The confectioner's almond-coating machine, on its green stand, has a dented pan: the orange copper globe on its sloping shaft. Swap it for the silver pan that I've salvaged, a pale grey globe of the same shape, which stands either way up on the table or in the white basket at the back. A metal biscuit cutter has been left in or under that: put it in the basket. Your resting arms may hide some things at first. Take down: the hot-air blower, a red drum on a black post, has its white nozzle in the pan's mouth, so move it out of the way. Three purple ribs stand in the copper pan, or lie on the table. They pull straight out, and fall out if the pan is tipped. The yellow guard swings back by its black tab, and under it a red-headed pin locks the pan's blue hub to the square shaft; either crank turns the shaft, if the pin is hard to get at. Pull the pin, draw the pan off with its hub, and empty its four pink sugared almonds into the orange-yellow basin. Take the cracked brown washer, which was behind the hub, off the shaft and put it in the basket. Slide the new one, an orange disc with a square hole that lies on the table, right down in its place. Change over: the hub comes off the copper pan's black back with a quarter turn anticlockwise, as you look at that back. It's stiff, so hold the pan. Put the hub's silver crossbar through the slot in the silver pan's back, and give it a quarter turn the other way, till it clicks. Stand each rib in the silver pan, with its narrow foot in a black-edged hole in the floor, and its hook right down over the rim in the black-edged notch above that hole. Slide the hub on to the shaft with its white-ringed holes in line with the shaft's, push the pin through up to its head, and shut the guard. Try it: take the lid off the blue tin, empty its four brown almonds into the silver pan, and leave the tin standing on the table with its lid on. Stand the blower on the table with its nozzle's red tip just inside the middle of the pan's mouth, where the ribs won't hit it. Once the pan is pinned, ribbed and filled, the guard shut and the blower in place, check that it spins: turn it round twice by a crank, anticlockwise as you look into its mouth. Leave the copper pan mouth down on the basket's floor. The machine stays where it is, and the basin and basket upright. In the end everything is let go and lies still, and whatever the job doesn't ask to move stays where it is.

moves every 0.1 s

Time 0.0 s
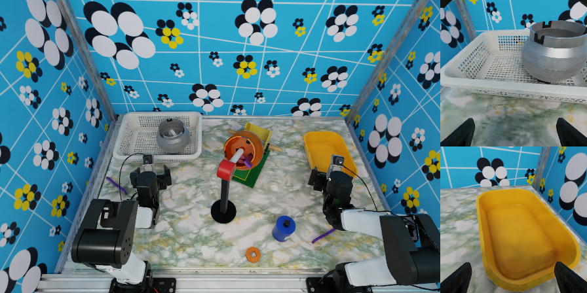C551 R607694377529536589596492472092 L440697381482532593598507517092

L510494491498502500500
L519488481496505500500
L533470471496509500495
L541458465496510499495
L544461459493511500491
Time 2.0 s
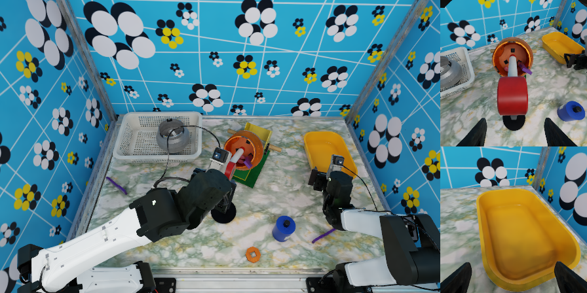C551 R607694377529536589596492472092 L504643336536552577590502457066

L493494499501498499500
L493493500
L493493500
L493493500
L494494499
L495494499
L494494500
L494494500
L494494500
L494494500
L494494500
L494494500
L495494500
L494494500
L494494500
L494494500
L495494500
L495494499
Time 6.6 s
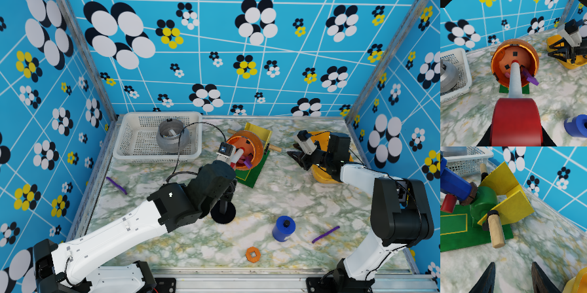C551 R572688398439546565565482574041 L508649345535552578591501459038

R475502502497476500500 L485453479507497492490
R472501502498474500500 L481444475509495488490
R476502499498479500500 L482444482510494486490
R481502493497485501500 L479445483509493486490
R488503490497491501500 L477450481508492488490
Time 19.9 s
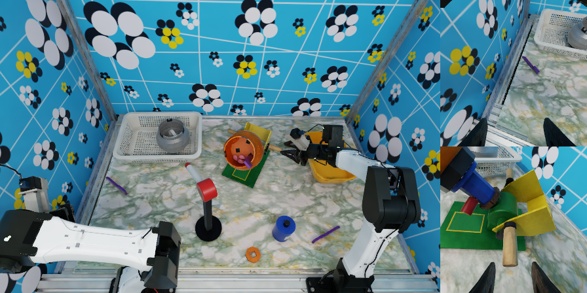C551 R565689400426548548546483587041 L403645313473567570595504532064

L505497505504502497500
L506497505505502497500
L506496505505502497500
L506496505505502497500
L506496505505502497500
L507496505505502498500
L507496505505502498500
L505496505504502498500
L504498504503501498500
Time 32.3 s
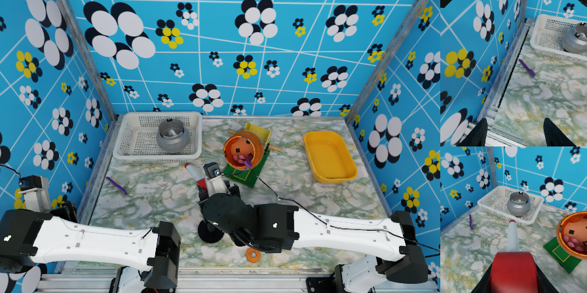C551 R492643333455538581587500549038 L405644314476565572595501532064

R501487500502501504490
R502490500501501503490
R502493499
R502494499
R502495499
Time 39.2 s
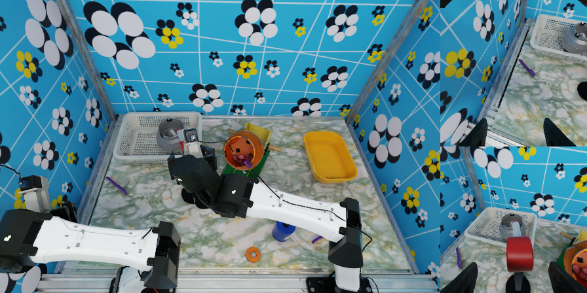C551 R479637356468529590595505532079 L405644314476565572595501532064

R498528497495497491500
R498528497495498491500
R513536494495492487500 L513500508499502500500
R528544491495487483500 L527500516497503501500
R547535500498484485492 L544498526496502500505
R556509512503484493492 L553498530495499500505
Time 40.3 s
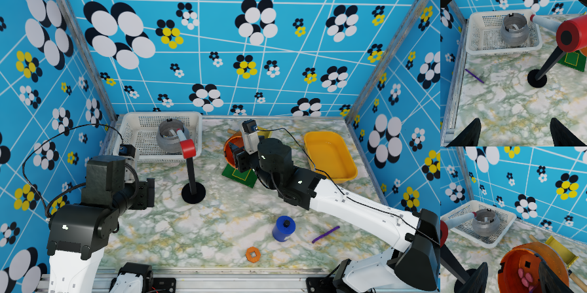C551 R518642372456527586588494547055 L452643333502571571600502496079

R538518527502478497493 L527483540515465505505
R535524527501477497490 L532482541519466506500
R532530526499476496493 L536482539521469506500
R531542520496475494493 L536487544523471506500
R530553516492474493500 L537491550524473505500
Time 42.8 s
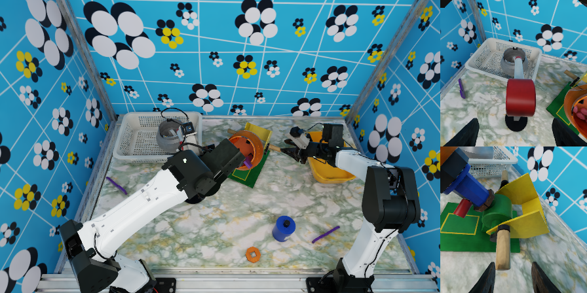C551 R565688402428547551547479586041 L480641356468551580593501536083

R494506489494496503500
R494507488494496503500
R494507488494496503500
R494508488494496503500
R494508488493496503500
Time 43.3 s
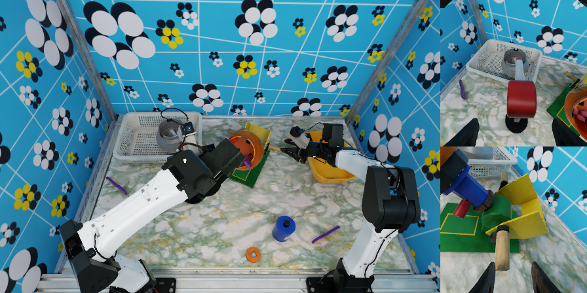C551 R565687402428546551547478586041 L480641356468550580593501537083

R494508488494496503500
R494508488494496503500 L500502500
R494508488493496503500 L500502500
R494508488493496503500 L500502500
R494508488493496503500 L500502500
R494508488493496503500 L500502500
R494508488493496503500 L500502500
R494508488494496503500
R495507490495497502500 L500502500
R496506493496498501500 L500502500
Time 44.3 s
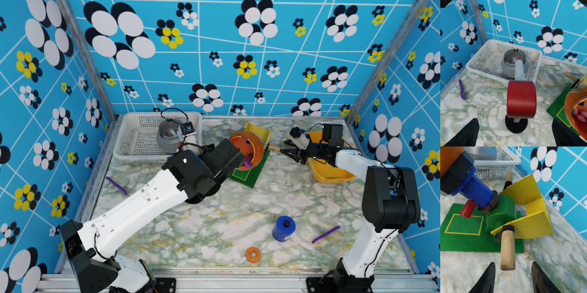C551 R565688400426547549546482587041 L480641356468550580593501537083

R497505494497499501500
R497505495497499501500
R497505495497499501500
R497504495
R497504495 L501507505499502501500
R497504495 L502513510499504502500
R497504495 L500514515499504501500
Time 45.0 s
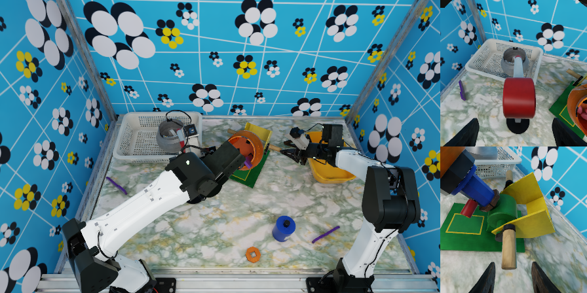C551 R565688400426547548546482587041 L481645357467550580593505536083

R497504495 L498509517500503498500
R497504496 L497503518501502496500
R498503497 L498503518502503495500
R499503497 L498503517502503495500
R500503498 L499503517502503495500
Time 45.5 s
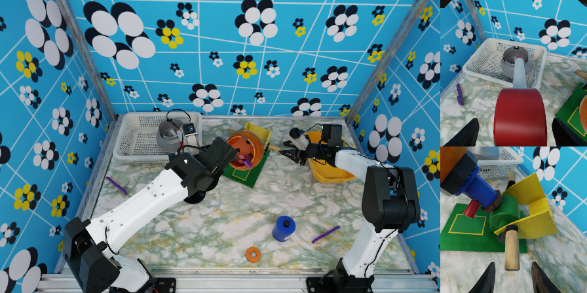C551 R564688399426547547545483588041 L478650364466550579593507536083

R500503498 L501498512502503495500
R500503498 L503494507502503495500
R500503498 L501492504502502495500
R500503498 L498491503502499495500
R500503498 L497491502502499495460
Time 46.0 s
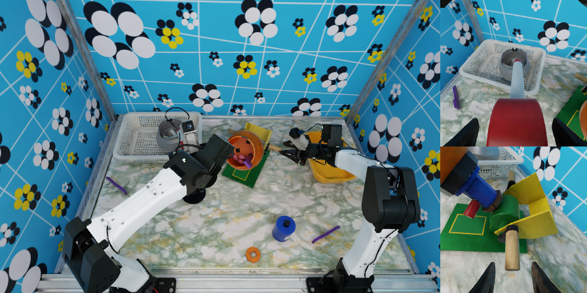C551 R564688399425547547545483588041 L478651366467550580593505536074

R500503498 L498491501502500496460
R500503499 L499491501502500496460
R500503499 L499491501502500496460
R500503499 L498491500501500496462
R500503499 L498492500501500497462
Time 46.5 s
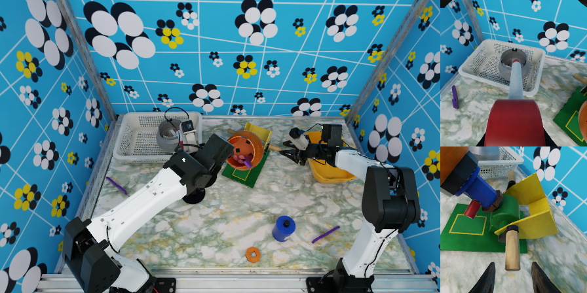C551 R564688399425547547545484588041 L478651367467550580593504536039

R500503499 L498492500501500497462
R500503499 L501487500500502497490
R500503499 L503482500499503498490
R500502499 L503476500500503498490
L502471500501502498490
L501466501503501497490
L500461502505500496490
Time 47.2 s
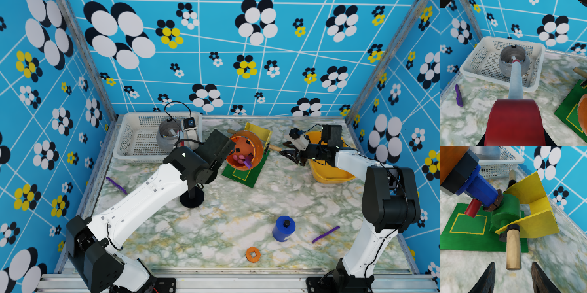C551 R564689399425547547545484588041 L479648366468555578594508533039

L500465503506500496490
L500471503507500496490
L499477503506500496490
L499479503506500496490
L497478503508498495490
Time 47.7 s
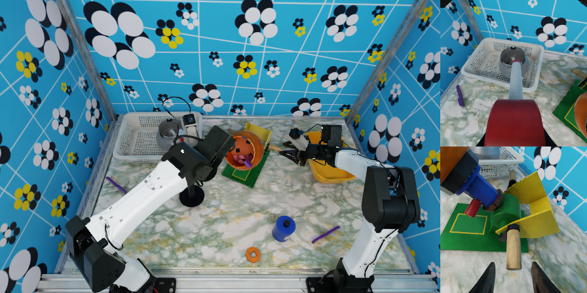C551 R564689399425547547545484588041 L479646366469555577594508532039

L495476504509496494490
L495476504509496494490
L495476504509496495490
L495476504509496495490
L495475505509497495490
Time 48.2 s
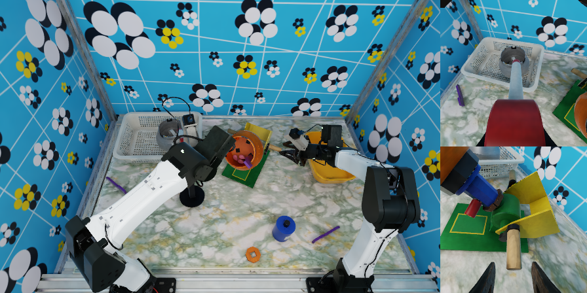C551 R564689399425547547545484588041 L479646365469555577594508533039

L495475505509497495490
L495475505509497495490
L496475505509497495490
L496475505509497495490
L496475505509497495490
L496475505509497495490
L496475505509497495490
L496477504509497495490
L497480503508498496490
L497485502506498497490
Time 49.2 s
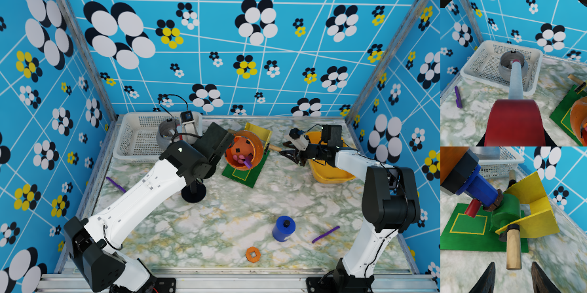C551 R564689399425547547545484588041 L478643367469553579594504534039

L497487500505498498490
L496488500505498498490
L496488500505498499490
L497489500504498499490
L497489500504498499490
L497490500504499498490
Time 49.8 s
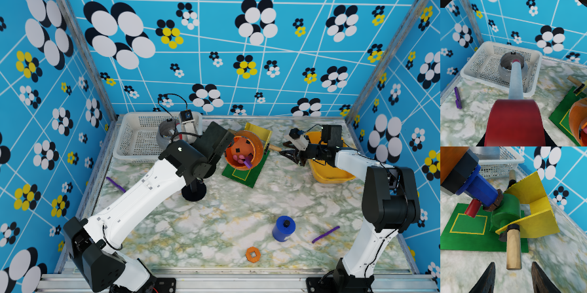C551 R564689399425547547545484588041 L478642367469553579594504534039

L497491499504499499490
L497492499504499499490
L497492499504499499490
L497492499504499499490
L497492499504498499490
L487490495504500497490
L477488491504502496490
L466488488503503496490
L463490486501505496490
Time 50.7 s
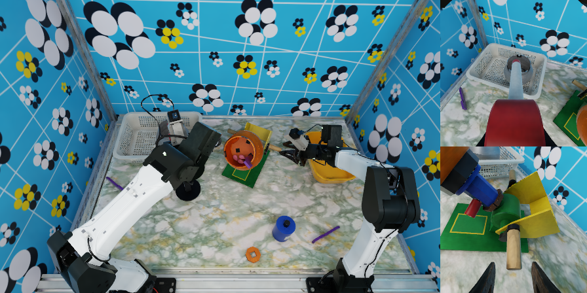C551 R564689399425547547545484588041 L469639364468551580593501536039

L466493487500507497490
L471498489499508496490
L475499491499510496490
L476498492500510496490
L478496492502511496490
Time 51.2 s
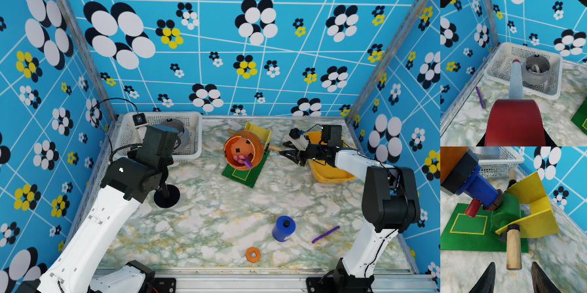C551 R564689399425547547545484588041 L450638358469554578593501537039

L479495493503512496490
L480494494504512497490
L481492495505513497490
L482491496506514498490
L483490497508515499490
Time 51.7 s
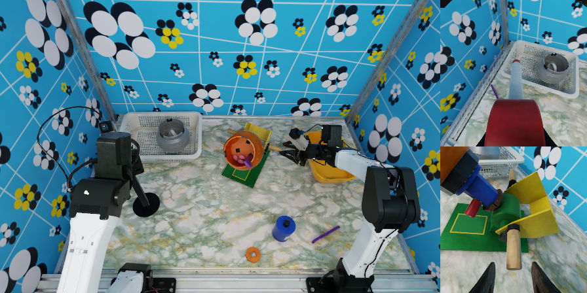C551 R564689399425547547545484588041 L433638351468556577593501538039

L484489498509516500490
L485488500509516501490
L486489500509517501490
L487490500509518501490
L486492500510519501490
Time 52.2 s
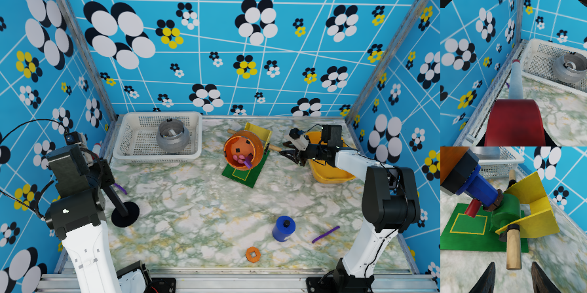C551 R564689399425547547545484588041 L416639342466556576592501540039

L486492501510520502490
L487493502511521502490
L488494503511522503490
L489499505512522503490
L490503505513522504490
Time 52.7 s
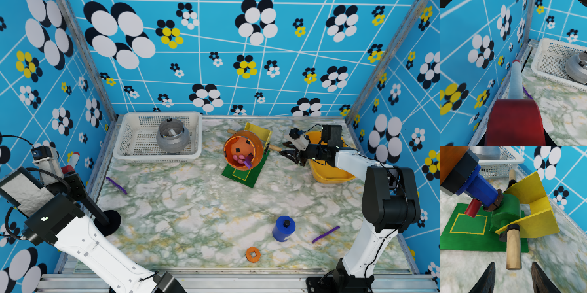C551 R564689399425547547545484588041 L401643335468555577592500539039

L500504510513521504490
L508503513513520505490
L514499517512518505490
L515496517513516505490
L515489515512514504490
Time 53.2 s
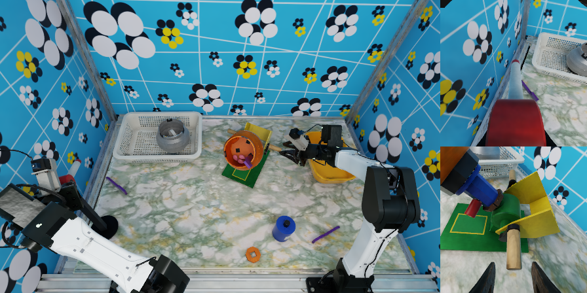C551 R564689399425547547545484588041 L398650334473554580595500533038

L514485514512513504490
L513494512508511499540
L514503509506510496540
L518497498505509494536
L522496485503508491505
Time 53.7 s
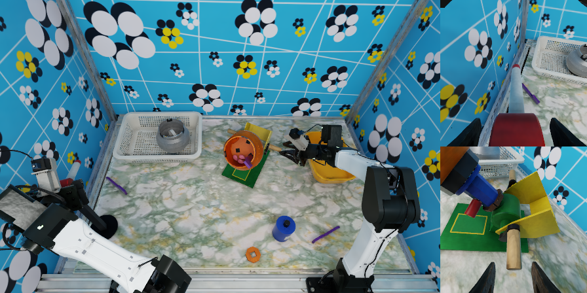C551 R564689399425547547545484588041 L398649333472552581595502532079

L523496486503508490500
L528489485505510491500
L531487483506511490500
L525488487506509495500
L520491498505510499500
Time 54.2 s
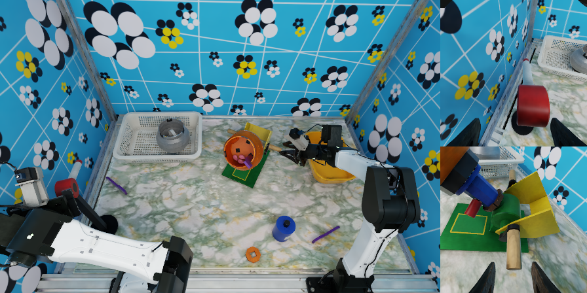C551 R564689399425547547545484588041 L399641322466552579593505537079

L518498507504510500500
L512497508504508500500
L512496508505507499500
L511497508505507498500
L511500508505507497500
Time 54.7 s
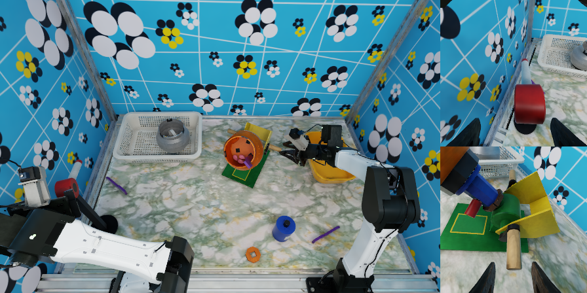C551 R564689399425547547545484588041 L400640322466551579593510534079

L510501508505507496500
L511504507505506493500
L511506507505506489500
L511506507505506489500
L512505507506506490500
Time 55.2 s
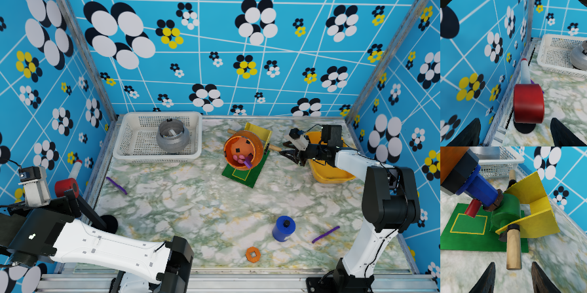C551 R564689399425547547545484588041 L400640322466552579594509534079

L512505508506506491500
L512504508506506492500
L512504508506506492500
L512504508506506492500
L512504508506506492500
L512504508506506492500
L512504508506506492500
L512504508506506492500
L510504507505506493500
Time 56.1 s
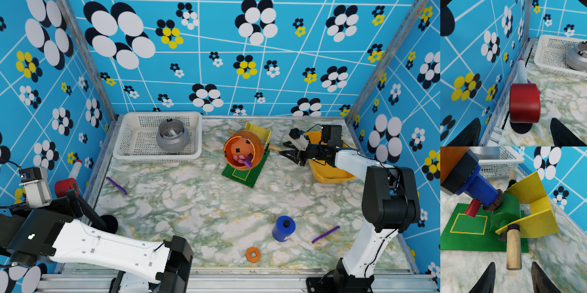C551 R564689399425547547545484588041 L401641322469552580594505533079

L508503506504505495500
L506501505504504497500
L505500505504504498500
L505500505503503498500
L505500504503503498500
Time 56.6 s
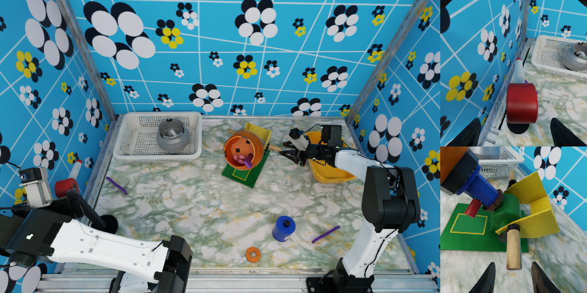C551 R564689399425547547545484588041 L402641322471552581595503532079

L505500504503503498500
L504500504503503498500
L505500504503503498500
L505500504503503498500
L505500504503503498500
L505500504503503498500
L505500504503503498500
L504500504503503498500
L503500503502502499500
L502499502
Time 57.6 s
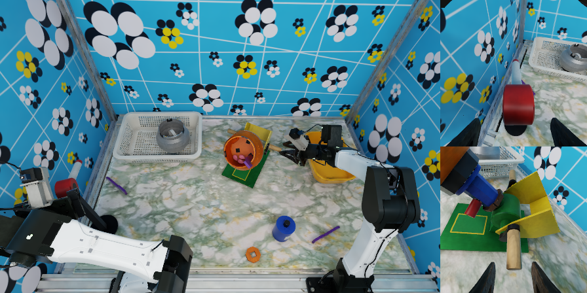C551 R564689399425547547545484588041 L402642323473550582595501531079

hold
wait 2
R495502508502500500500 L504500501501502499500
R489504516503500501500 L507500501501504499500
R484506520503500501500 L507501501500504500500
R482504522504500501500 L505500501500503500500
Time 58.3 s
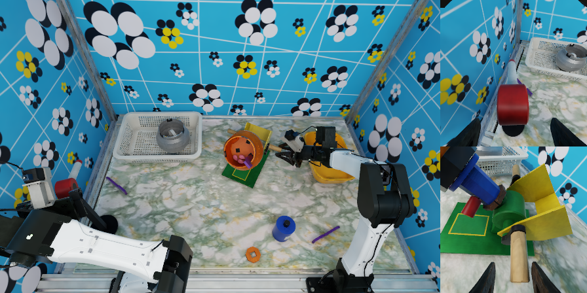C551 R560694400424548544543488589041 L404642324476550583596500528079

R489494520506501501500 L502500500
R496488517507502500500
R501489510505502500500
R502492504503502499500
R501493504502501499468 L502486494
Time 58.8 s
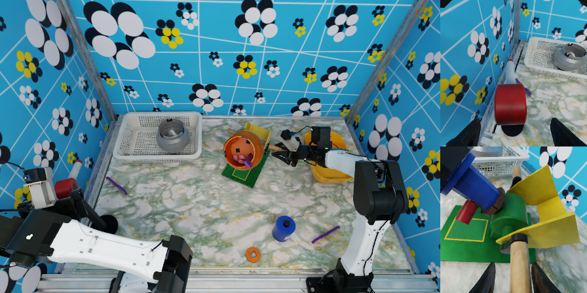C551 R558695402423547544543487589041 L405642324477550584596500527079

R502493504503501499468 L503473489
R502493504502501499484 L520465496497501496500
R501493502502501500491 L541467507493503490500
R501493502502501500491 L564483520488506482492
R501493502502501500491 L572495523483504477492
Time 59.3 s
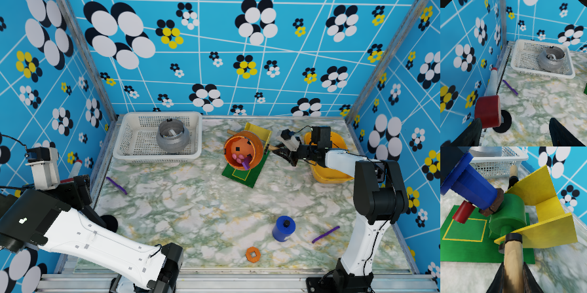C551 R558695402424547544544487589019 L418629328491556583599494515074

R505492511506501498490 L569510522479499473489
R509492519509502497490 L558516521477493473493
R511497524511502496490 L550517524477487476490
R512503529513502496490 L544516530478483479494
R511513526512501495490 L544512536481482483491
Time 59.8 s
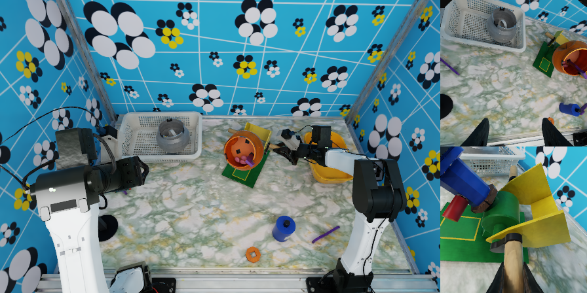C551 R559696405425546547544482588019 L452635337526576560594465504059

R509521520511501495490 L545508540485481485494
R505522512509501495490 L548505541488482486492
R502522507508500496490 L553503543490483486495
R500518503508501496490 L558500542492485485493
R499515501507500496490 L562500543493487485500
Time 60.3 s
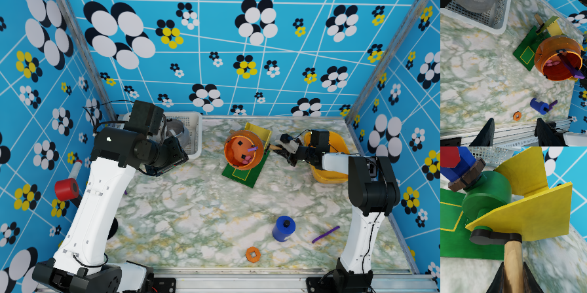C551 R561703409427544552543470585019 L478642351537583541585452521047

R499511500505500497490 L565502543493488485500
R499508499 L567502543493489485500
R499506499 L570502542493490484500
R498506499 L572502541493491483500
R499506499500500499514 L574502540493491482500
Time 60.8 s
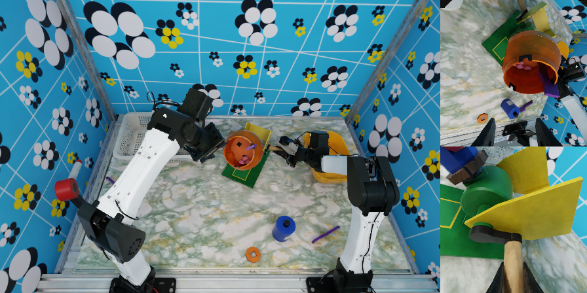C551 R561704409428544554543467584020 L506648365549582531574443535046

R499506499500500499510 L575503539492492482500
R499505499500500499507 L552499529495493487500
R499504501 L528495518499494492500
R500503501 L508491508501495496500
R500503501 L502488506503496497500
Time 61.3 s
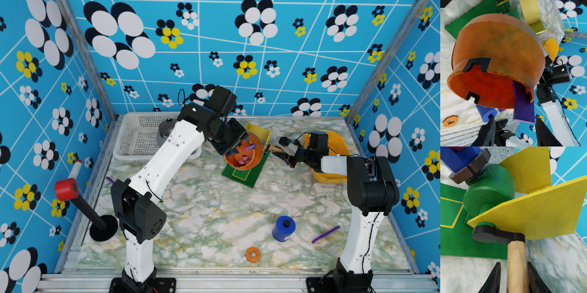C551 R561704409428544553542467585029 L522651372557578525566438543046

R499503500500500500500 L501487510504494497500
R499502498499500500500 L500487512505492497500
R499502498 L500488512505493497500
R499502499 L500489510505494498500
L499491508505495499500
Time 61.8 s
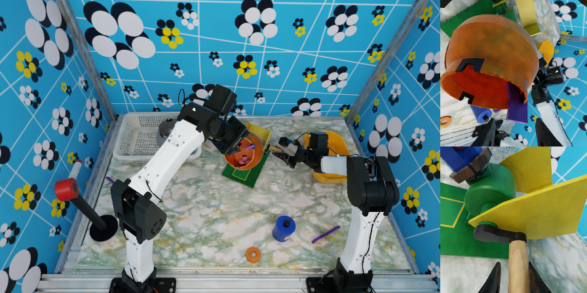C551 R561704408428544553542468585029 L523650373558577527563436545046

L498492507505496500500
L498492507505496500500
L497493506504496501500
L497493506504496501500
L497493506504496501500
L497493506504496501500
L497493506504497500500
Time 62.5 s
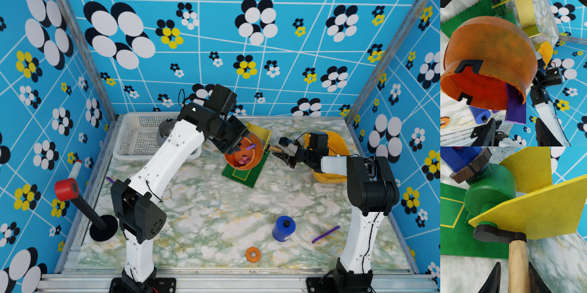C551 R561704408428544553542468585029 L523650373558576528562436545046

L498492505504497500500
L498492505504497500500
L498493505504498500500
L498492505504498500500
L498492505504498500500
L498492504504498500500
L498492504504498500500
L498492504504498500500
L498493504504498500500
L499492504504498500500
L499493504504498500500
L498493504504498500500
L498493504503498500500
